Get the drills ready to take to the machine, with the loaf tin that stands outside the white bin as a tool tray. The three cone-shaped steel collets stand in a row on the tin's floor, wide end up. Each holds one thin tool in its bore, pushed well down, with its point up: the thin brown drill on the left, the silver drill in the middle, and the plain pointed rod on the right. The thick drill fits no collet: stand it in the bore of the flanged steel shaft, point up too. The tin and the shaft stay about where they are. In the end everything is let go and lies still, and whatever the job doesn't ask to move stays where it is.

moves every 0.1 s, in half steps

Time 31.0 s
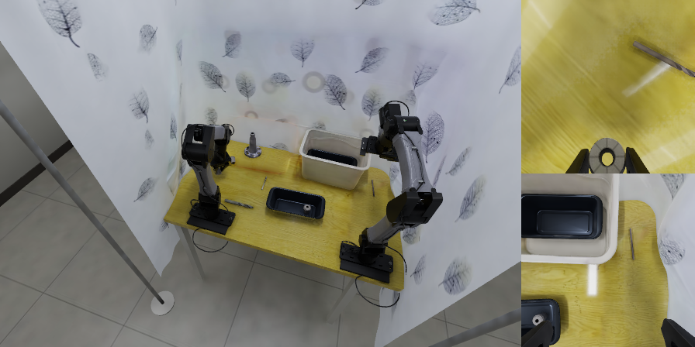C548 R609677434514589544596500471092 L447741474484599500587514547032

L578492463462512476490
L577490462462510476490
L582486461459510476490
L572488468463508478490
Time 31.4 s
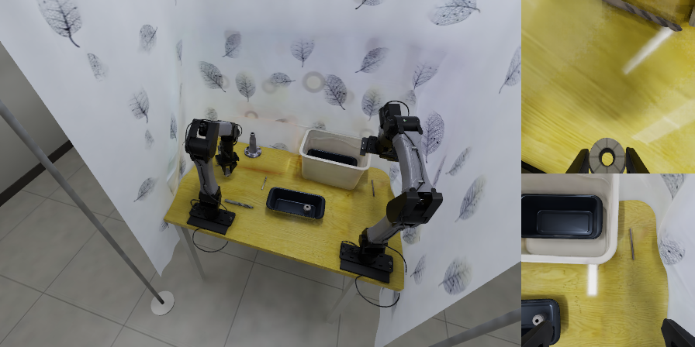C548 R609677434514589544596500471092 L459741471494599487592511538032

L578488466462508476490
L581488460458510477490
L571488463461508479490
L576492463460512477490
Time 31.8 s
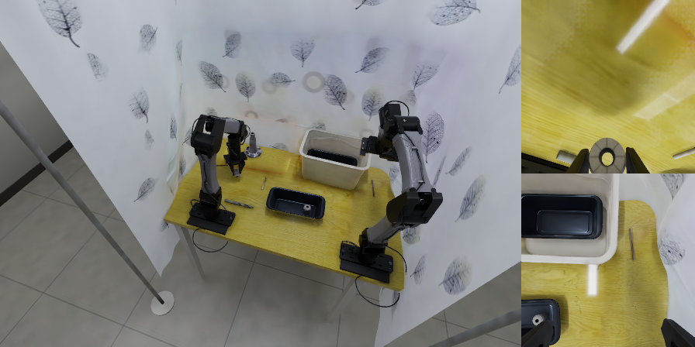C548 R609677434514589544596500471092 L470741469502597475595506531032

L572492460460512477490
L568494462461512479490
L559504466463510483490
L543510471466508486490
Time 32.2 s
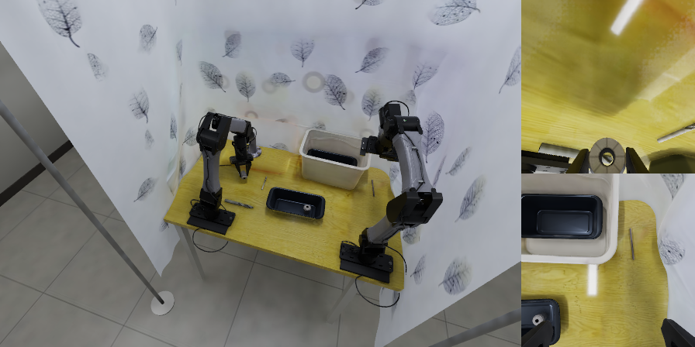C548 R609677434514589544596500471092 L478742467508593463597501523032

L532514476468506489490
L526510477471504492490
L521506477477502493490
L515504479481500495490
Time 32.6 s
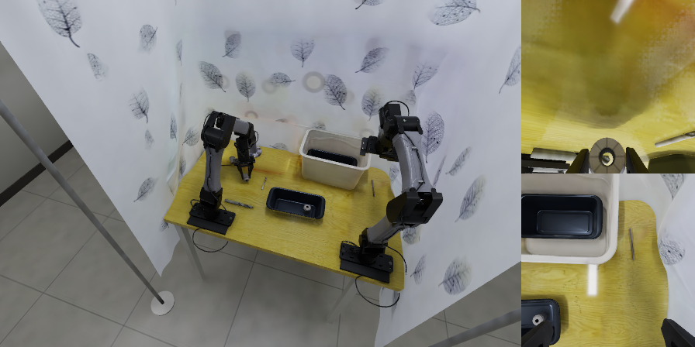C548 R609677434514589544596500471092 L481746467509590457598500521032

L513506480483500496490
L512506481485498498490
L513510483485498498490
L511514484486498497490
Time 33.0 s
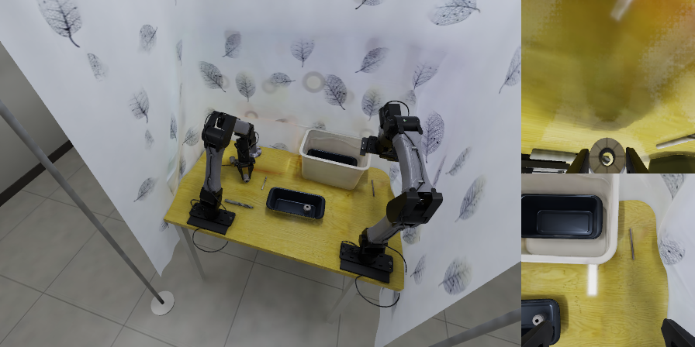C548 R609677434514589544596500471092 L481747466508589456598501520032

L511516484486498497490
L511512484486498497490
L509508480486498497490
L508506479485498498490
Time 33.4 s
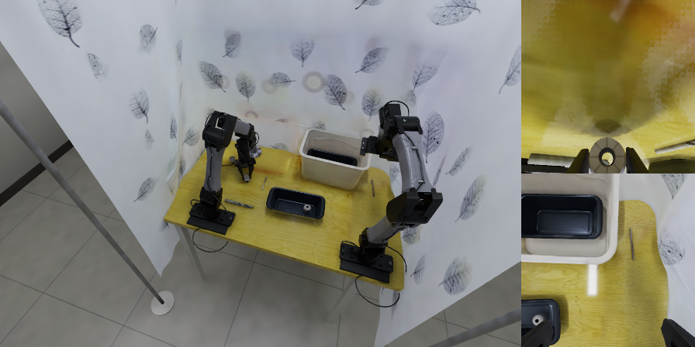C548 R609677434514589544596500471092 L481748467509590456598500520032

L508504479485498498490
L508504479485498498490
L506502480486498497490
L504498483490500499490
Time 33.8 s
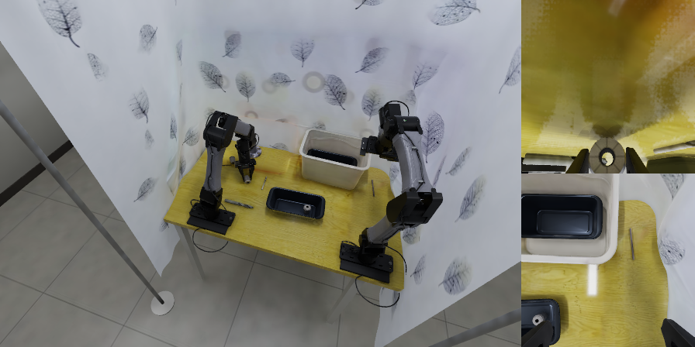C548 R609677434514589544596500471092 L482749466511588453598499521032

L502498487493500500490
L498498489
L498498492
L497498495
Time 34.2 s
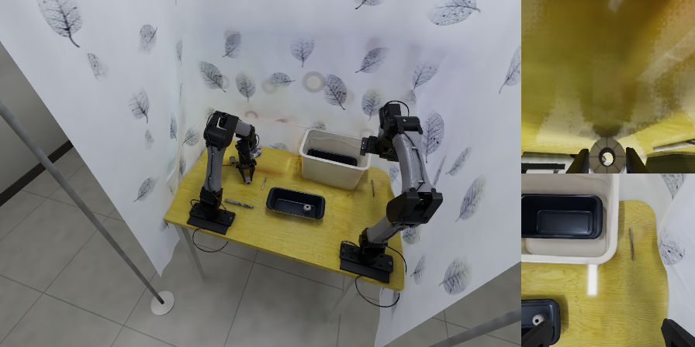C548 R609677434514589544596500471092 L483749465511587452598499521032

L497498495
L495498496
L496498498
hold
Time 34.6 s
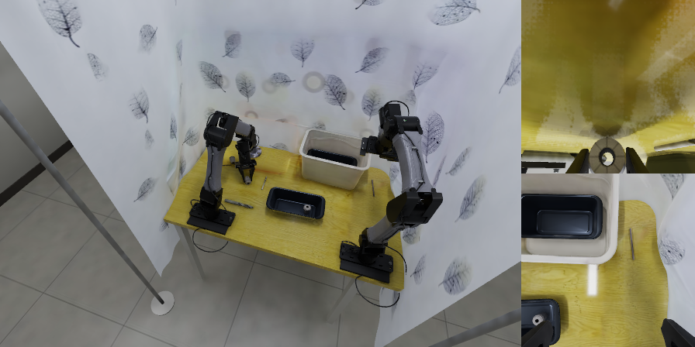C548 R609677434514589544596500471092 L483749464511587451598500521032

hold
L497500499500500500520
L498500501500500500520
L498500501500500500517
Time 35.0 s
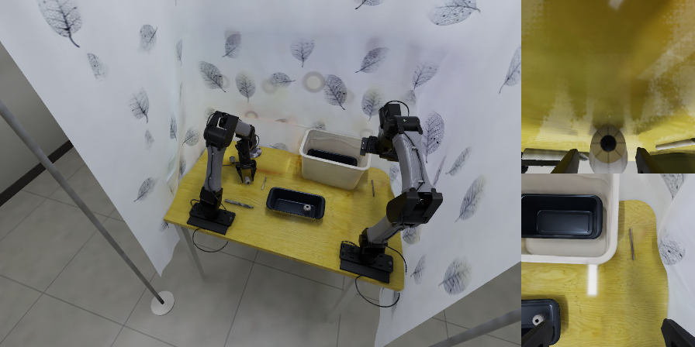C548 R609677434514589544596500471092 L482748464510586450598500521049

hold
L500502504
L500502504
L502502503
L502502503
L502502503
L500502504
L500502504
L502502503
hold
hold
L500502504
L500502504
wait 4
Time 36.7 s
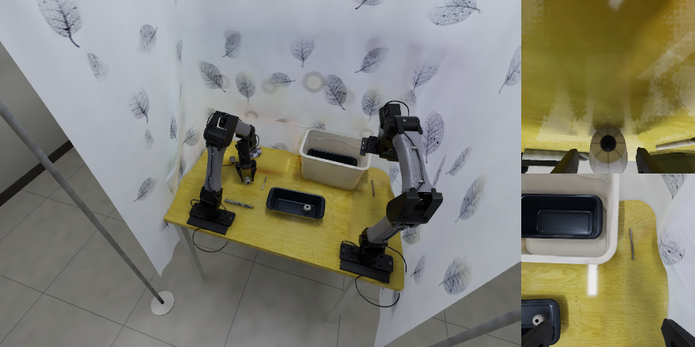C548 R609677434514589544596500471092 L482748464510586450598500521049

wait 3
L499490503504500502500
L498482504509500504500
L499472506526498508500
L498464508540496511500
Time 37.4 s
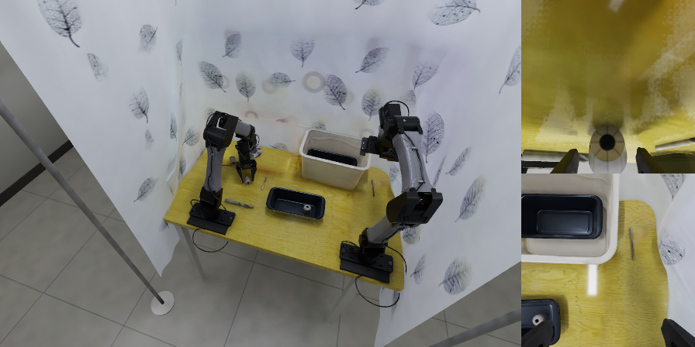C548 R609677434514589544596500471092 L483748464510588454598500520050

L500462512552494512500
L501470521558492514500
L499484522561490514500
L498490523562488516500
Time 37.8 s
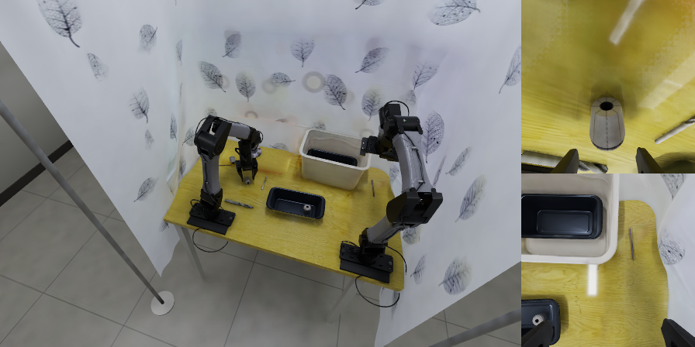C548 R609677434514589544596500471092 L483744462504597476598500519050

L498488523563488515500
L500484526567486513500
L502482527568486512500
L502480527569486509500
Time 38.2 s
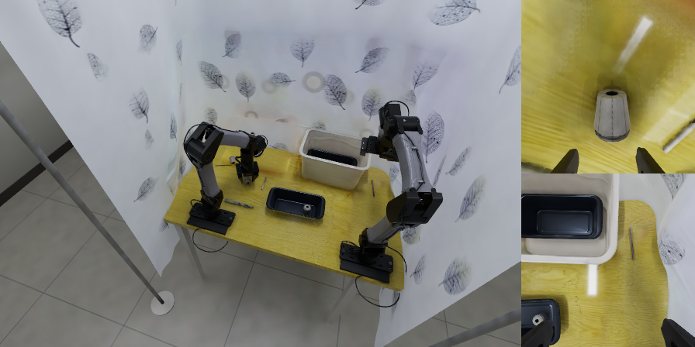C548 R609677434514589544596500471092 L483744459497600501598503519050

L502478527571484508500
L502474529572484507500
L503472528571484505500
L503470528573484504500
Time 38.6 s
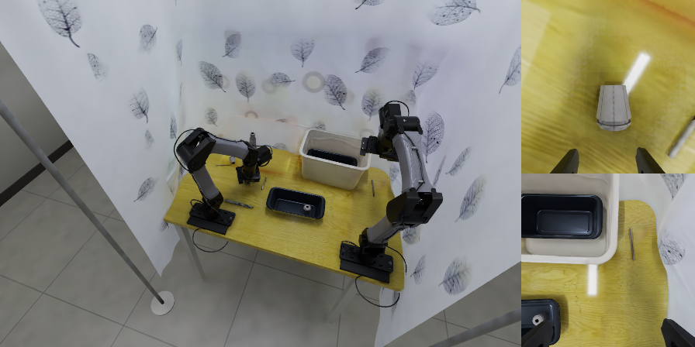C548 R609677434514589544596500471092 L483743457490596527598505519050

L502468527574484502500
L503466524574484499500
L506462525575484496500
L509460525574486494500
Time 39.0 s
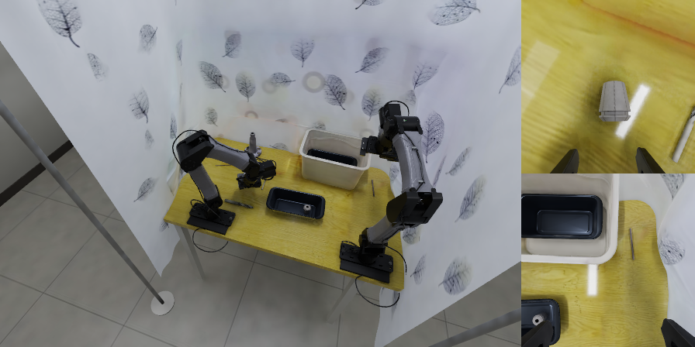C548 R609677434514589544596500471092 L483742456486584552598504519050

L507464526559486492500
L502470527560486494500
L501472525561488496500
L503478520557494500500
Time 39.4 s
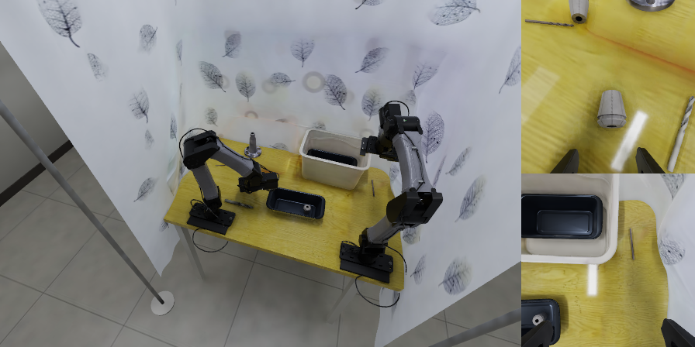C548 R609677434514589544596500471092 L483741456483570569598503521050

L505480516549498500500
L504482514543500502500
L503482512535500500500
L501480513527500498500
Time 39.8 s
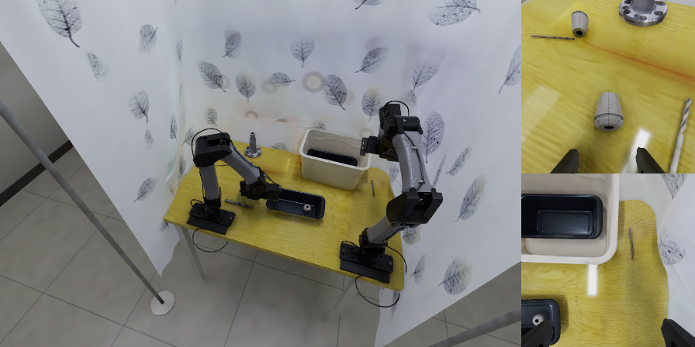C548 R609677434514589544596500471092 L484742456482560578598503521050

L499476514521500496500
L497478514520500497500
L498480513518500498500
L497480511515500498500
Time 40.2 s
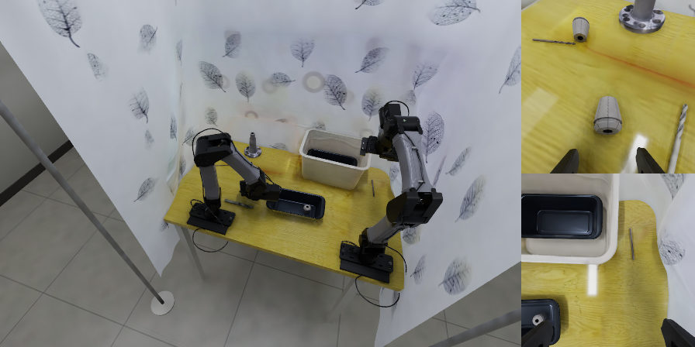C548 R609677434514589544596500471092 L484741457482557580598501521050

L499482510512500500500
L498486508510500501500
L498492504506500501500
L497494502
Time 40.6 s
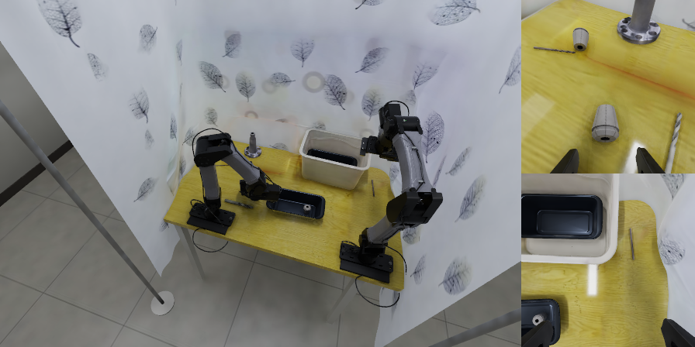C548 R609677434514589544596500471092 L485740458483553583598498521050

hold
hold
hold
hold
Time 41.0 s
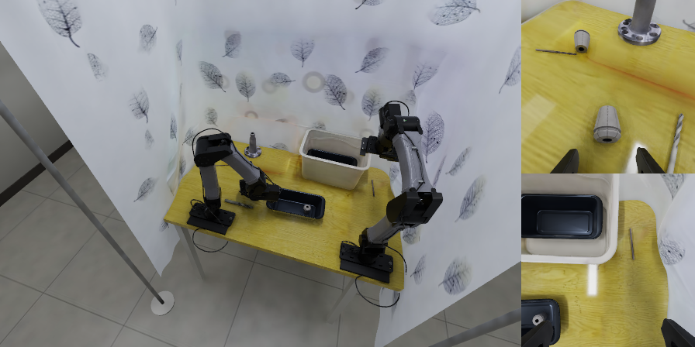C548 R609677434514589544596500471092 L484739458482553583598500521050

hold
hold
L502512508499502498500
L506524517
L506534522
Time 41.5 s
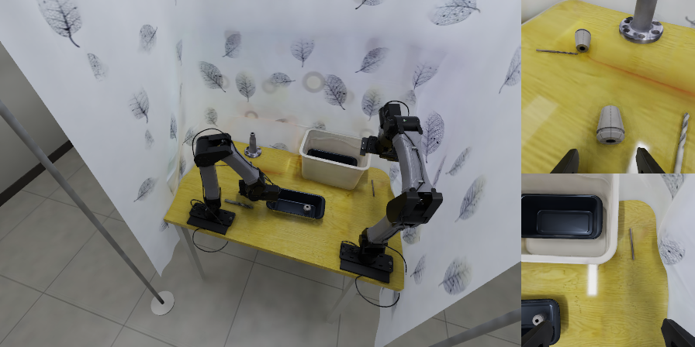C548 R609677434514589544596500471092 L483741459482553583598501521050

L513534525500502493500
L516532523502504492500
L517526520502504492500
L516520518503502493500
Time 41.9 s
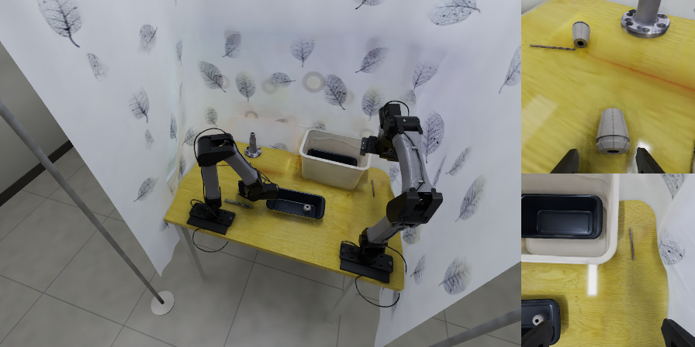C548 R609677434514589544596500471092 L482745461482554582598502521050

L513518518503500493500
L509518518
L504518518
L508514516
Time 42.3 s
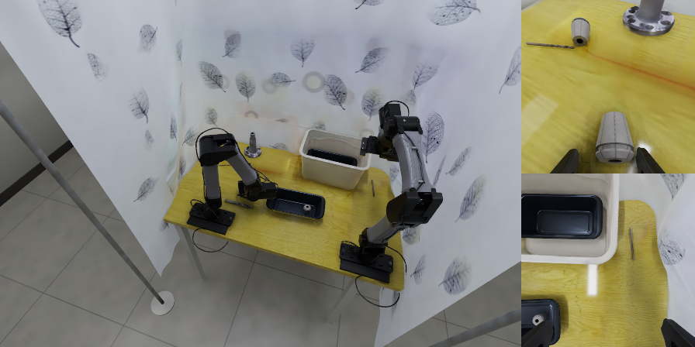C548 R609677434514589544596500471092 L481747463481554582598502521050

L512510512
L515506509
L512504509
L510504508
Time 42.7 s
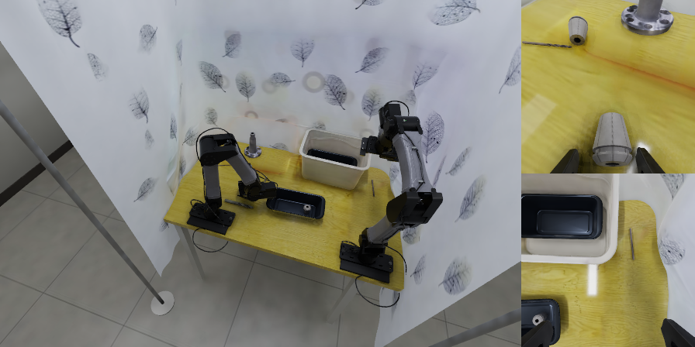C548 R609677434514589544596500471092 L482748463482554582598501521050

L509504506
L509504506
L508502505
L504500502
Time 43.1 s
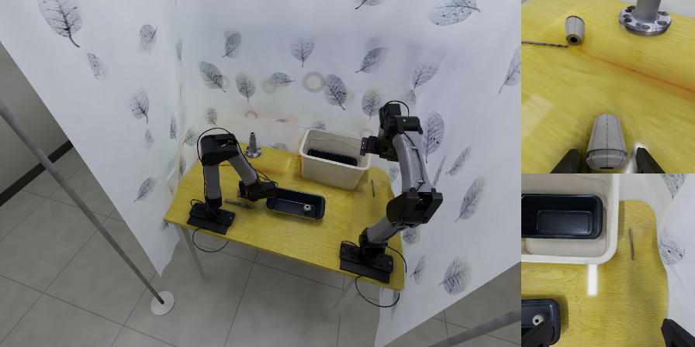C548 R609677434514589544596500471092 L483748464483553583598499521050

hold
hold
hold
L500500500499500503460
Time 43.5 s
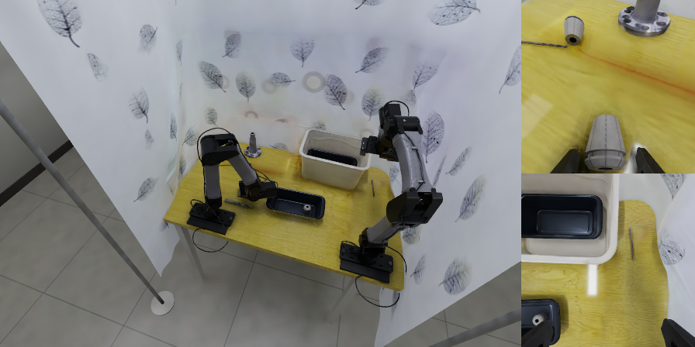C548 R609677434514589544596500471092 L483748464483553583598499521041

L500500500499500503460
L500500500498500501469
L500500500498500501469
L500500500498500501469
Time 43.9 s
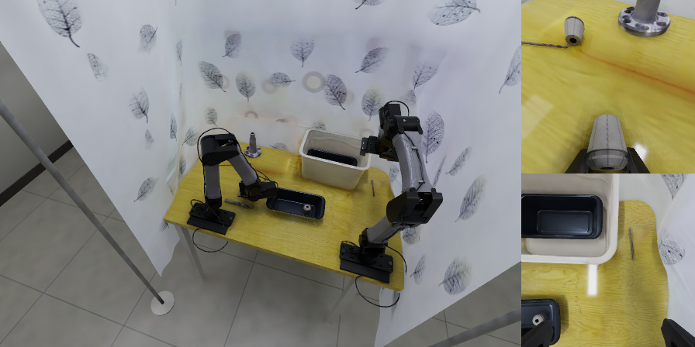C548 R609677434514589544596500471092 L483748464483553583598499520032

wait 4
L501494497
L500488496
L496476490493502507490
L493462485487504510490
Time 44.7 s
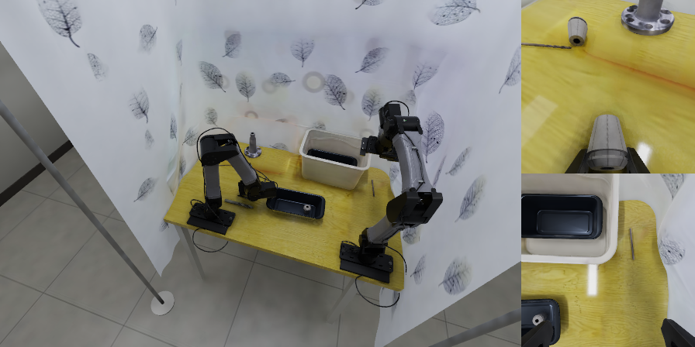C548 R609677434514589544596500471092 L481748464481554582598503520032

L496444482476508510490
L496432479465512512490
L493430476455514511490
L488432472451514512490
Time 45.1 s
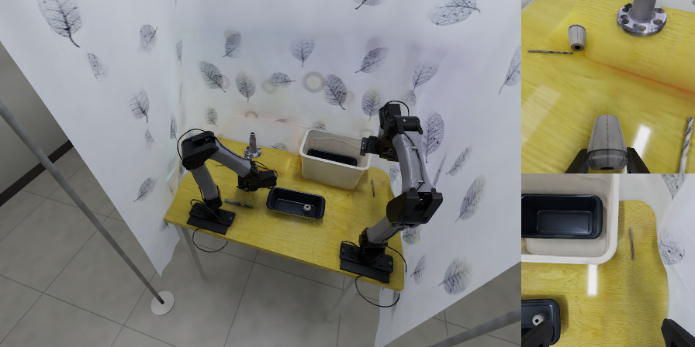C548 R609677434514589544596500471092 L482738462484566574599505516032

L501434464448514511490
L519432455446514508490
L543438448448516504490
L551446442449518501490
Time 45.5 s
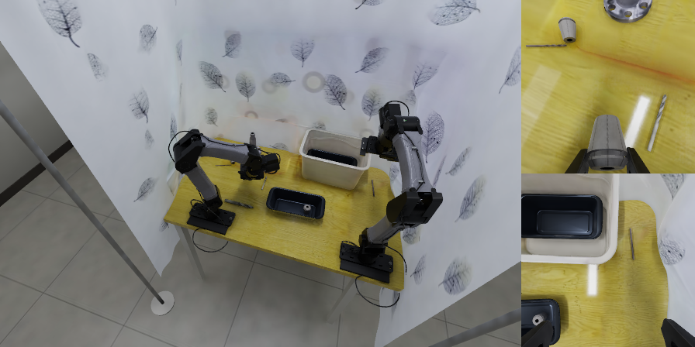C548 R609677434514589544596500471092 L487726458488581558599508509032

L533470451460514504490
L533484447458514505490
L540488443454516505490
L554482439449516501490
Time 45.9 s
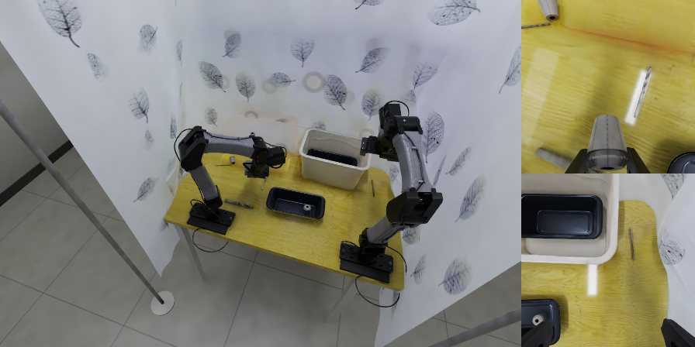C548 R609677434514589544596500471092 L493723452489590542599512501032

L562480436447518498490
L558480434445518499490
L556482430443518502490
L559482431443516500490
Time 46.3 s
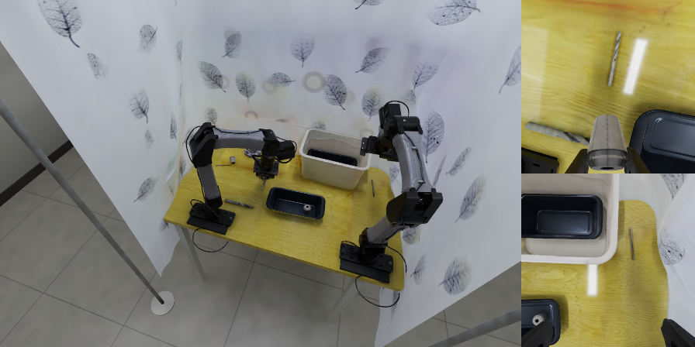C548 R609677434514589544596500471092 L504721445491597520599511490032

L560484430442516498490
L561494432443516495490
L564504432443516495490
L565522430441516496490
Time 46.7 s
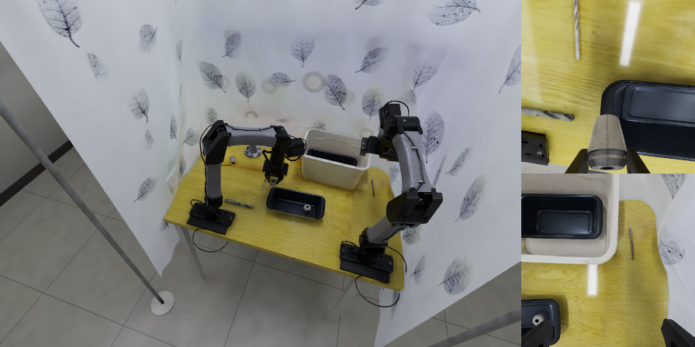C548 R609677434514589544596500471092 L513722438492600498598508480032

L566532429440516495490
L566542431442516493490
L567544437445516491490
L562532448455512488490
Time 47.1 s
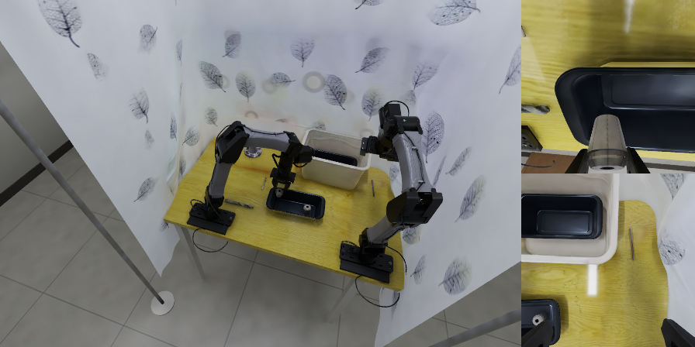C548 R609677434514589544596500471092 L520731431486596476595506471032

L550532462467506488490
L535530474475502490490
L527532479480500494490
L519536481482498497490
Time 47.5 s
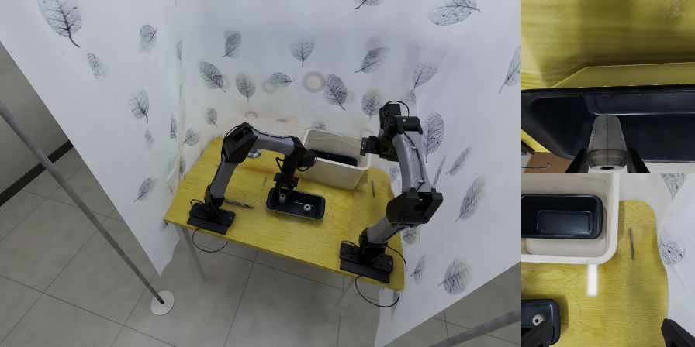C548 R609677434514589544596500471092 L523737429486594469595503468032

L515532482485498498490
L512528481485498498490
L509524480486498497490
L508524479486498497490
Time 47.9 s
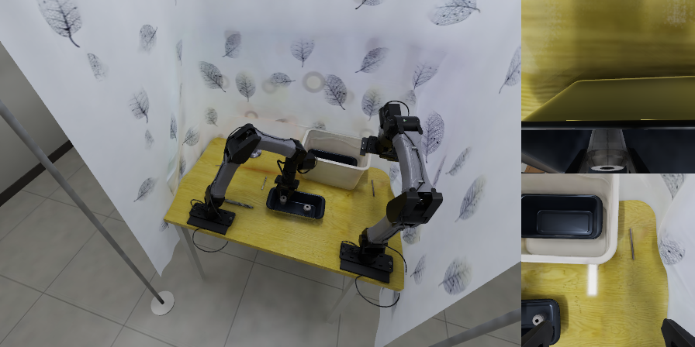C548 R609677434514589544596500471092 L524741429486594468595503468032

L505518478486496497490
L506518480486496497490
L506520480486496497490
L506520480486496497490
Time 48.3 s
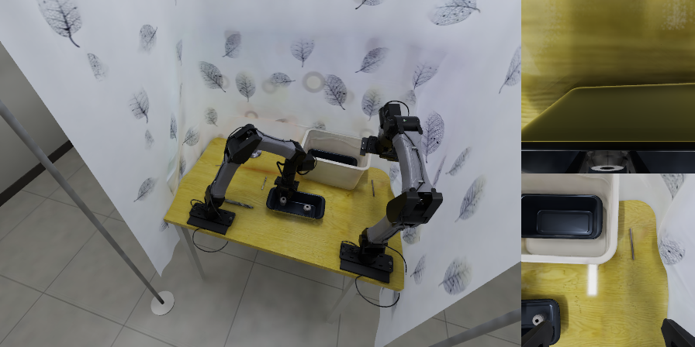C548 R609677434514589544596500471092 L524743429486594468595503468032

L505516478487498498490
L507510477487498498490
L507506477487498498490
L505504478487498498490
L505504478487498498490
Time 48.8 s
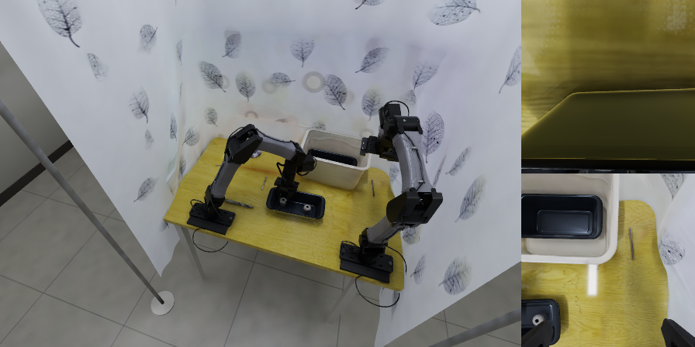C548 R609677434514589544596500471092 L524744429486594468595503468032

L505504478487498498490
L506504480487498498490
L504502483490498499490
L503500489494498499490
